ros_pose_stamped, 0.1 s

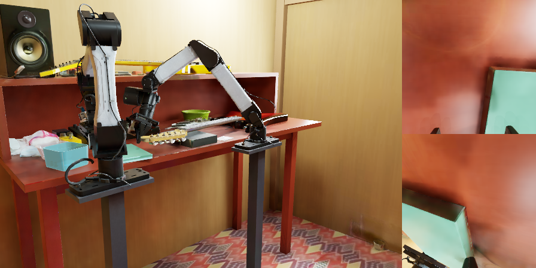R 294 38 35, -25 49 -83, -24 -87 -44, 0. L 301 189 42, 21 -19 -96, -3 -98 18, 56. Camera -748 692 312, 71 -67 -21, -68 -73 0
right_pose: {position: {x: 0.2943, y: 0.0379, z: 0.0347}, orientation: {x: -0.953, y: 0.088, z: 0.155, w: 0.244}}
right_gripper: {position: 0.0000}
left_pose: {position: {x: 0.3009, y: 0.1891, z: 0.0422}, orientation: {x: 0.990, y: -0.006, z: 0.107, w: 0.094}}
left_gripper: {position: 0.0564}

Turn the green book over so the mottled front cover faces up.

right_pose: {position: {x: 0.2939, y: 0.0284, z: 0.0373}, orientation: {x: -0.953, y: 0.075, z: 0.151, w: 0.253}}
left_pose: {position: {x: 0.3167, y: 0.1569, z: 0.0523}, orientation: {x: 0.964, y: 0.012, z: 0.184, w: 0.193}}
left_gripper: {position: 0.0639}
